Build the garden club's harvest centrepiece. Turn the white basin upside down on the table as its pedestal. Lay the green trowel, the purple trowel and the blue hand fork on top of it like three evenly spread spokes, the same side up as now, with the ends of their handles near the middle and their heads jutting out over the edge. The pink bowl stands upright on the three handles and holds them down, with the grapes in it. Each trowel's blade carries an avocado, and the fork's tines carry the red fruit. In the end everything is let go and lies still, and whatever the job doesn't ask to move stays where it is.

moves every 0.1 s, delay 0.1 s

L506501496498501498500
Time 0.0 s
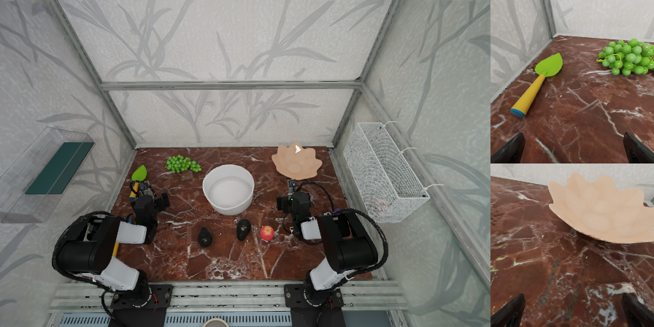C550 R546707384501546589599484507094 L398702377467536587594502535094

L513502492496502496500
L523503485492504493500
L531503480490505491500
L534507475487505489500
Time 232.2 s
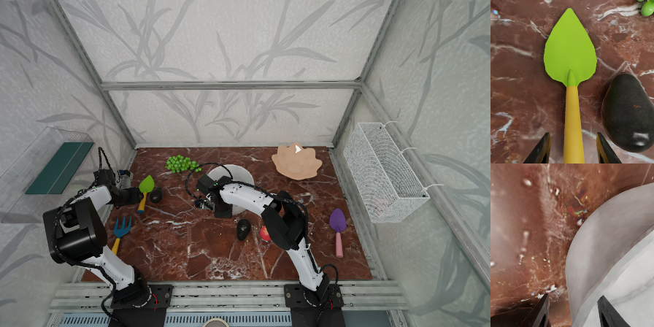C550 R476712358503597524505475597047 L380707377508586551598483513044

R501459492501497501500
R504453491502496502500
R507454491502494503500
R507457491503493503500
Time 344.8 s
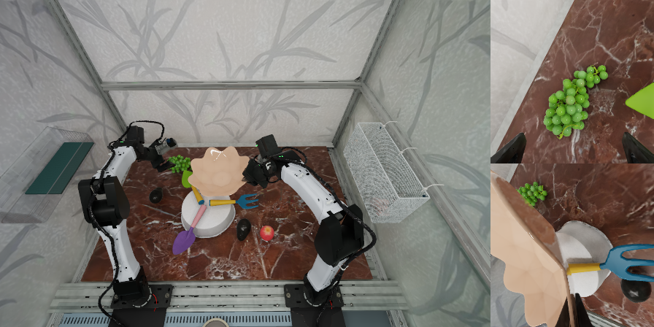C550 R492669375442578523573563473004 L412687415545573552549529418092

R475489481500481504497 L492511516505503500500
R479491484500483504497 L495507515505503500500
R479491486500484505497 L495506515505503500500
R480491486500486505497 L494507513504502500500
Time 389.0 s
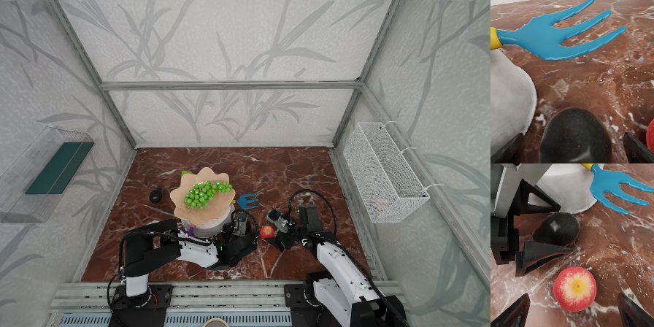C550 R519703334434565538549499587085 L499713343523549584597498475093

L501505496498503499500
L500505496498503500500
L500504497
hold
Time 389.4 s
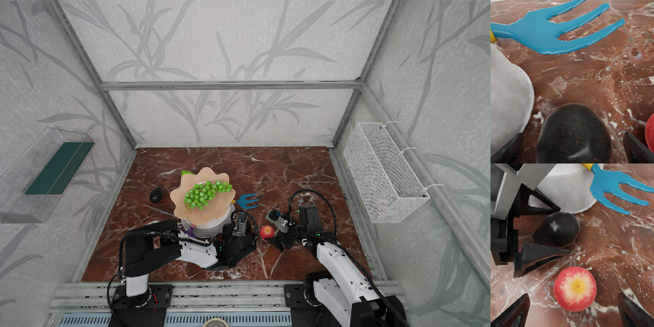C550 R519703334434565538549499587085 L499714343525550583596497473093

hold
hold
hold
hold
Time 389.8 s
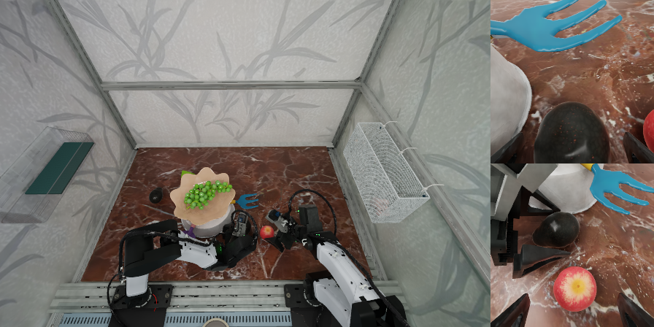C550 R519703334434565538549499587085 L500714342526550583596497472093

L499499500500500500460
L499499500500500500460
L499499501500500500475
L500499501501499500491
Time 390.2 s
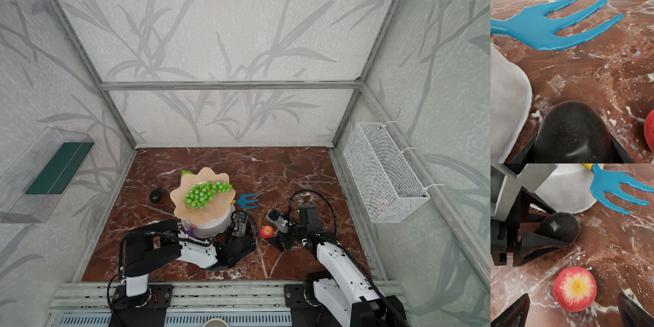C550 R519703334434565538549499587085 L500714342526550583596497472060

L500499501500499500491
L500499500500499500492
L501492499501500500490
L502484497
L502474491504502500490
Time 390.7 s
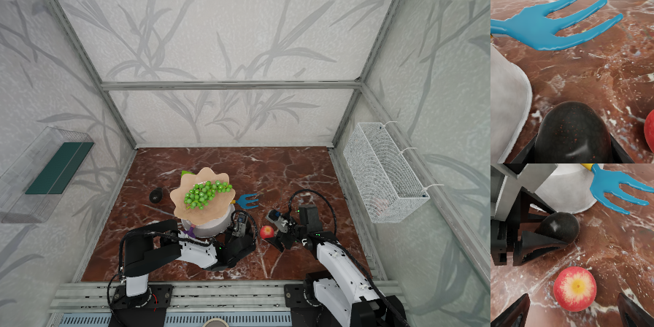C550 R519703334434565538549499587085 L500714342525550583596497472059

L501463487506504500490
L497456480511508499490
L489456475515511501490
L481460473517511501490
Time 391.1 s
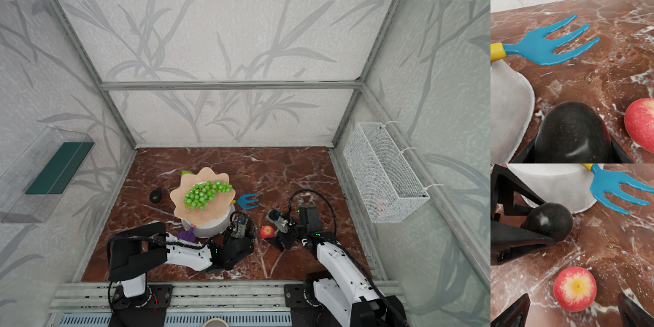C550 R519703334434565538549499587085 L499707338531547583594499466059

L481459474517511499490
L490465484513507497490
L490463486512506496490
L487464484511506496490
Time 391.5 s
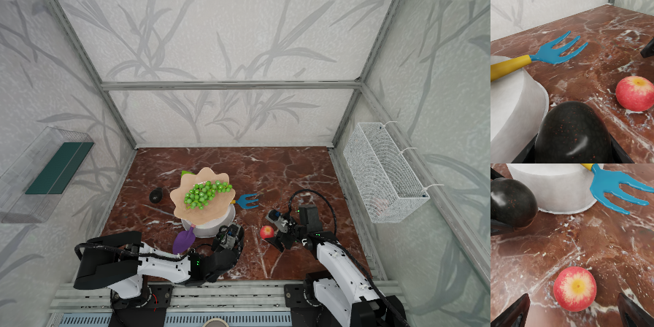C550 R519703334434565538549499587085 L492700329540538583589506454059

L478464478510508497490
L475461476510508496490
L482468483508505496490
L480472484506504499490
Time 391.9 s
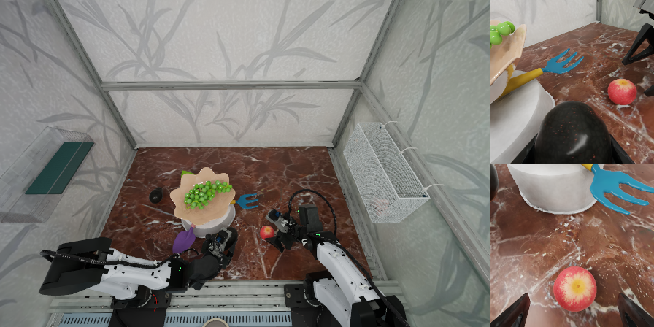C550 R519703334434565538549499587085 L485690322549529582584507447059

L476475484504504503490
L471476482503505504490
L468474485500505505490
L466479489498504509490
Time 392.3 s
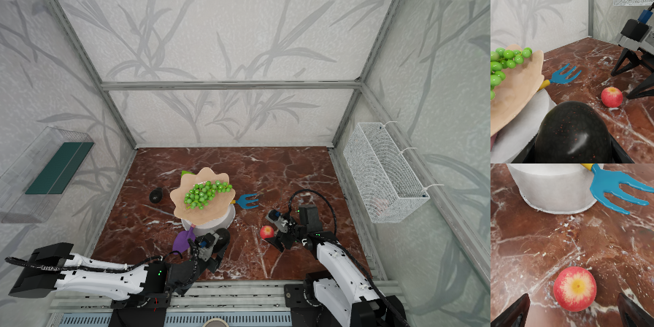C550 R519703334434565538549499587085 L479679317556523580581504442059

L466482491496504511490
L467478494492504511490
L466478497488504510490
L470485499488503510490
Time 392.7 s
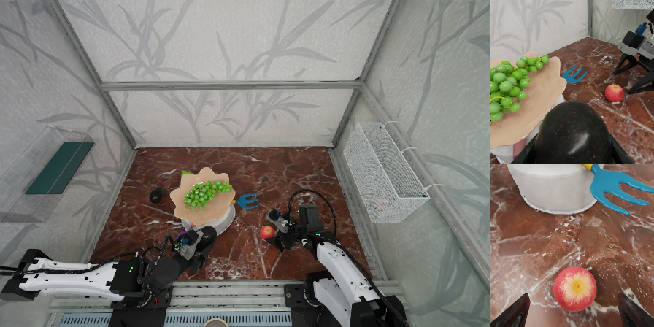C550 R519703334434565538549499587085 L468670315557527577579506439059

L467497502484500511490
L465505503481499511490
R506492505500503500500 L461511503478496508490
R512485510500507500500 L460514501478495505490
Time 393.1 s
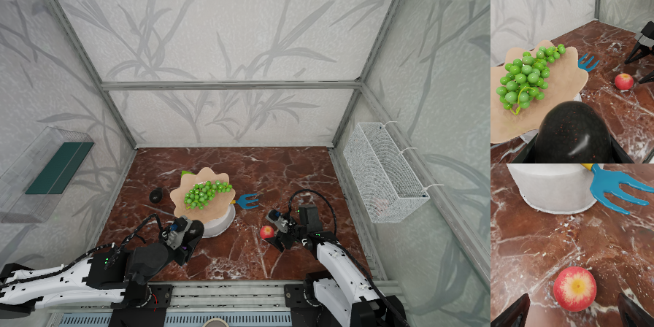C550 R519703334434565538549500587085 L458666318551542575581505442059

R519474517500511500500 L468521497478494505490
R522464523502513500500 L475524495479493504490
R519466521502511500500 L485518494483495502490
R518470517500511500500 L492515497486494501490
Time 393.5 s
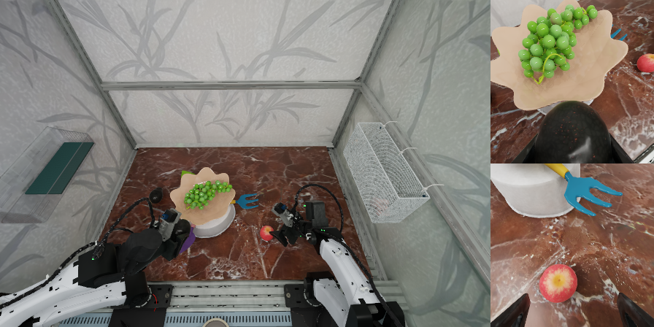C550 R525697340439565545559499581085 L446673321539560570587501451059

R517475513499510500500 L496511500488494501490
R516477513499509500500 L499508502490494500490
R514479512499508500500 L500504502491494499490
R510484509499506501500 L501499501494495498490
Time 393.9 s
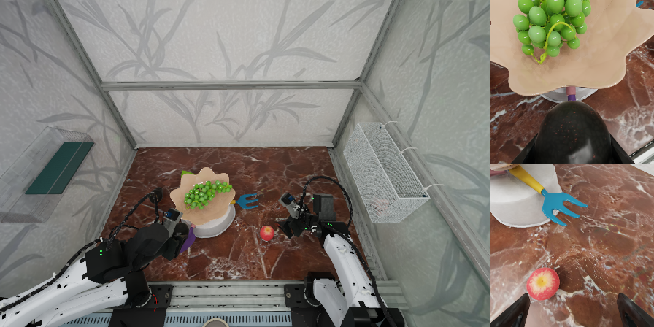C550 R530690345443565551566499575085 L444679322531570564590500457059

R508486507500505501500 L503496501496496497490
R507486507500505500500 L503495502497496497490
R507485507500504500500 L503495503497496497490
R507484508501504500500 L503495503497496497490
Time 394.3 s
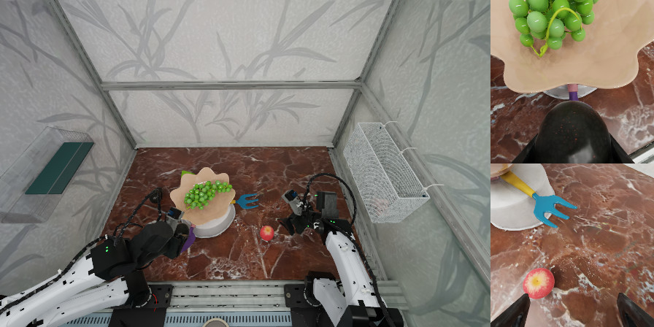C550 R533687346446565553570500572085 L444681322527574562592500460059

R507486508501504500500 L503495503497497497490
R506487507501504500500 L503494503497497497490
R505487507501504500500 L504493503498497497490
R504488506501503500500 L505491502499498497490
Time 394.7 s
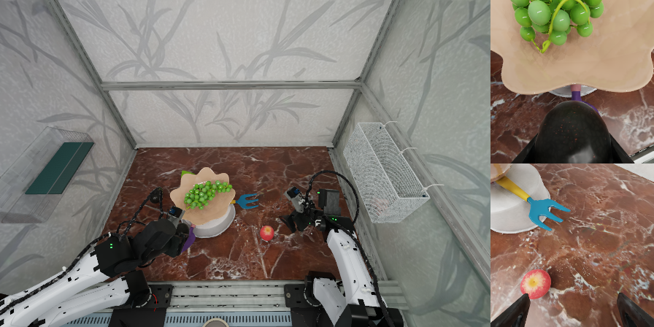C550 R534685348447565554572500570085 L444683323524576560593500463059

R503490505 L504491501500499496490
R502492504 L504490501501499496490
R502492504 L504489501501499496490
R502492504 L504489501501499496490
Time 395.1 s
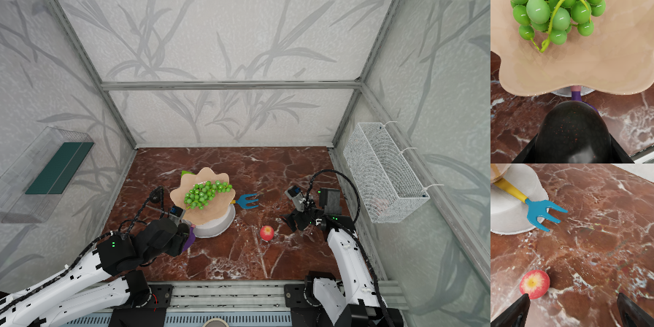C550 R535685348448566555573501569085 L444683323523577559593500464059

R501493504 L503491501501499497490
R501495503 L502495500
R500498501
hold
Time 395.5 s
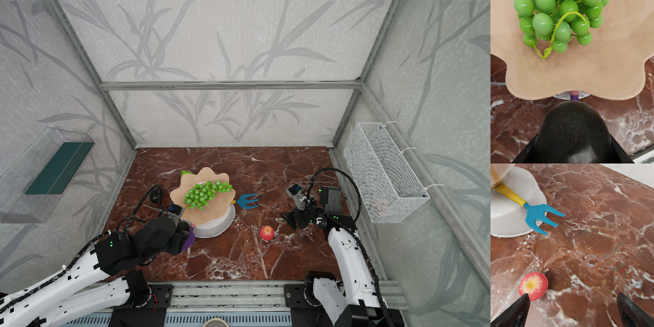C550 R535683349449565556573500568085 L445681324525576560594497465059

hold
hold
hold
hold
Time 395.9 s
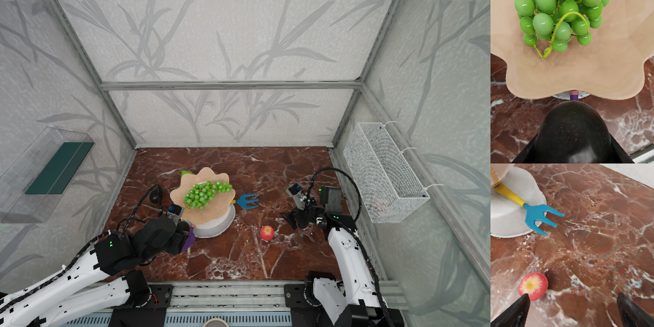C550 R535683350449565556574500568085 L445681324525576560594497465059

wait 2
L499505500
L500509500500501500490
L500513501
L500516500
L500517500
L501514500
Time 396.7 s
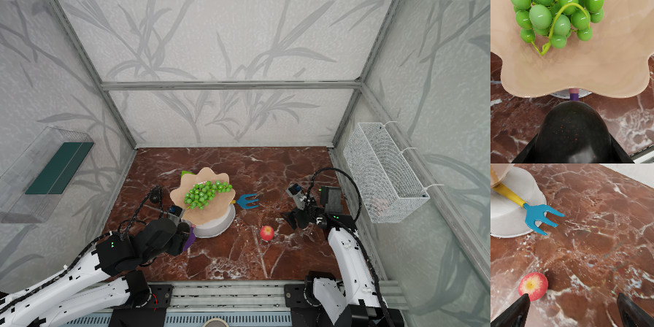C550 R535683350449565556574500568085 L444683324524576560594497465059

L502513501
L502514501
L502513501
L502510501
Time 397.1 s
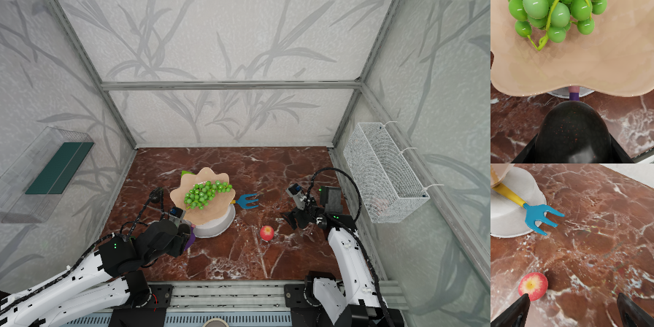C550 R535683350449565556574500568085 L444685324524576560594497465059

L502507501
L501507500
L501507500
L500508500
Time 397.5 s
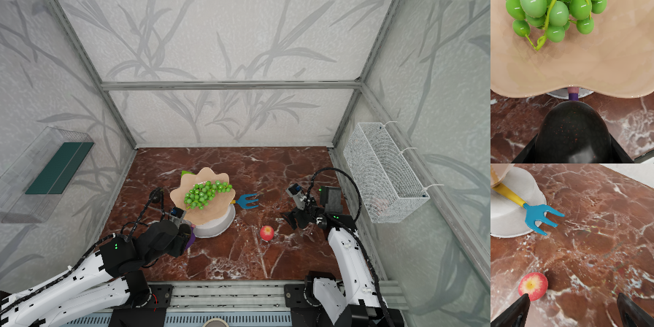C550 R535683350449565556574500568085 L445686324525576560594497465059

L500506500
L500503500
hold
hold
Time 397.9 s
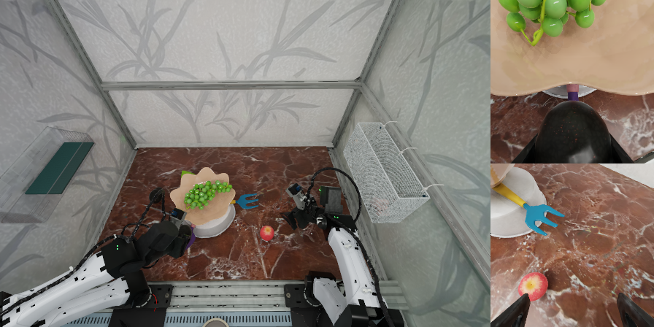C550 R535683350449565556574500568085 L445688324526576560593497464059

hold
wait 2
L500503500
L500506500
L500507500
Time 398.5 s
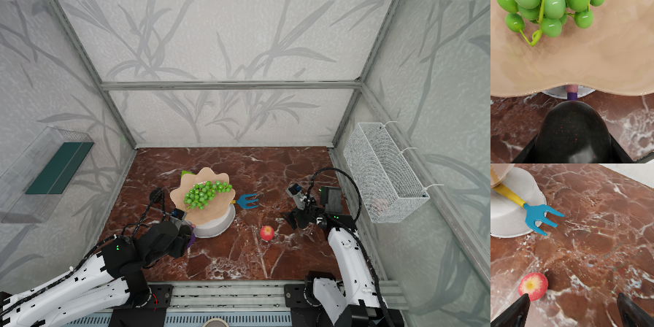C550 R535683350449565556574500568085 L445688324526576560593497464059

L500506500
L501502501
L501501501
L501500501500500500529
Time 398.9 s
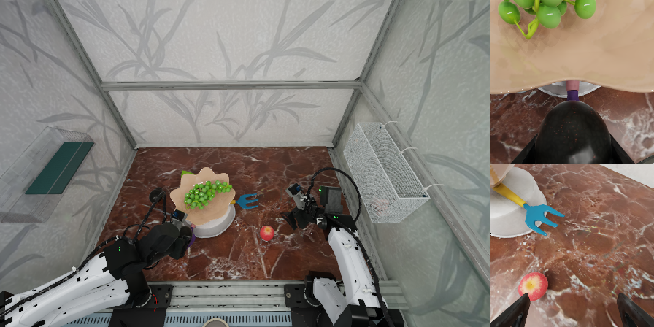C550 R535683350449565556574500568085 L445690323525576560593497464059

L500500501500500500529
L500500500500500500519
hold
hold
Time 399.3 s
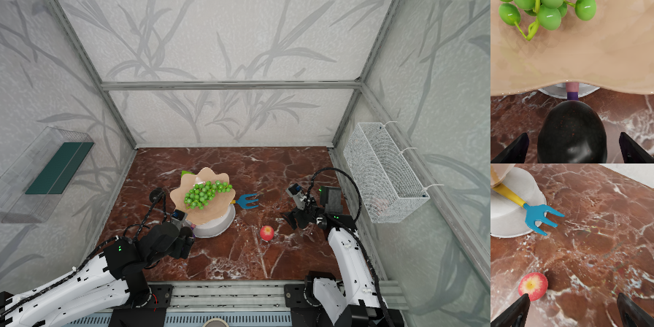C550 R535683350449565556574500568085 L445690324526576560593497464086

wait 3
L499494499
L499488498
L497474497
L495460497
L490452500500498499500
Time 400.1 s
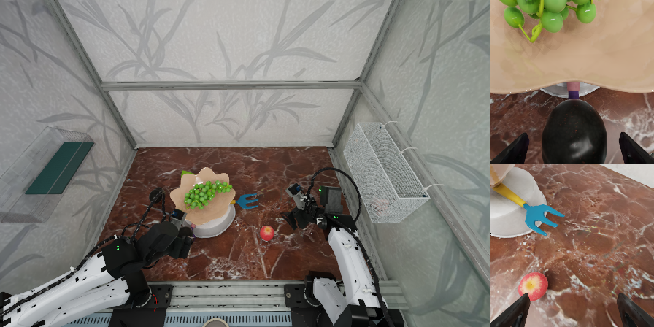C550 R535683350449565556574500568085 L445687324526576560593497464086

L483455502498497500500
L480468502497497501500
L475476505496497502500
L472480507495499503500
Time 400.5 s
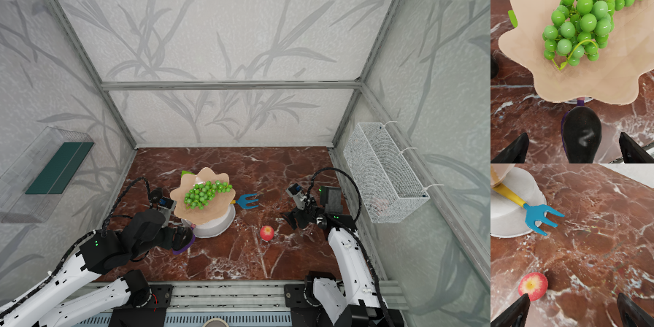C550 R535683350449565556574500568085 L441672326526573563595494469086

L476483506495500502500
L478485509496502502500
L478490511495504501500
L473493516494502501500
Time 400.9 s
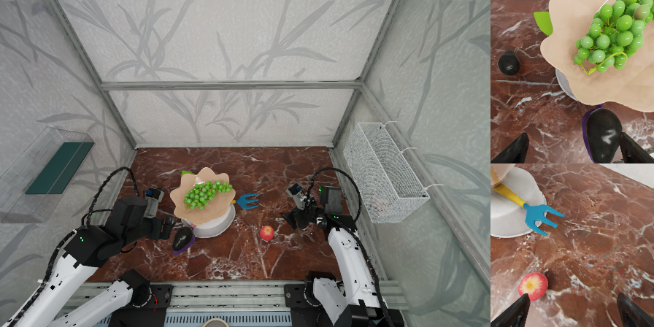C550 R535683350449565556574500568085 L431667331519576562597494477086

L473494519494503501500
L477496520494506500500
L478498522494506500500
L479500524493505499500
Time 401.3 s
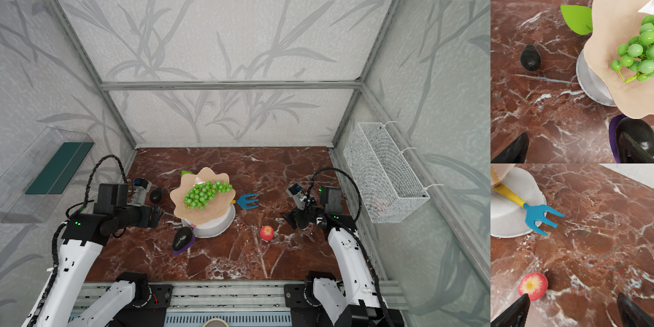C550 R535683350449565556574500568085 L418668339513581557599495485086

L481501526493505499500
L482504528492503499500
L483506529492502499500
L485508530491501499500
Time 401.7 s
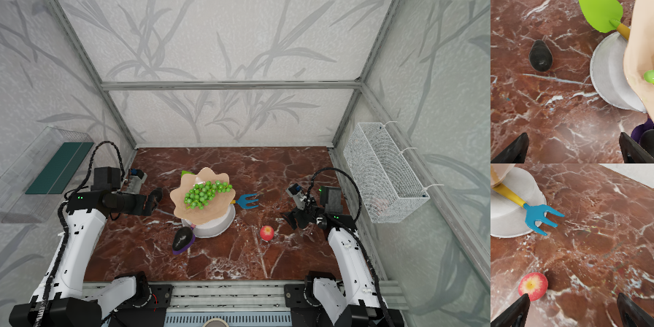C550 R535683350449565556574500568085 L410672348513587547599493486086

L486509533491500499500
R497505497500498500500 L487512534489498500500
R493509494500496500500 L487514533488497500500
R487516489500493500500 L486516531487496500500
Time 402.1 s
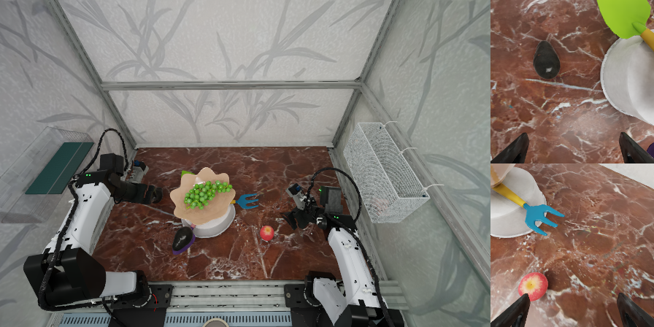C550 R535683349449565556574500568085 L406677359513592537599491488086

R482524484500491500500 L486519528486495500500
R479529481500489501500 L486522525485494500500
R478528481500488501500 L486524523484493500500
R478526482501487501500 L487527520483493499500
